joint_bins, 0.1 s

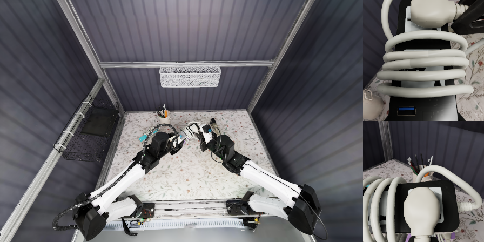R joints 40 68 48 8 4 -3, 320 -49 288, 79 58 -21, 60 -80 5, 11. L joints -39 69 57 -14 0 27, 306 56 270, 69 -57 -44, -72 -56 -41, 49. Camera -86 49 912, 63 -1 -78, -2 -100 -1

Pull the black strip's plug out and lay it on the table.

129 128 128 128 129 127 0 128 128 128 128 128 128 19
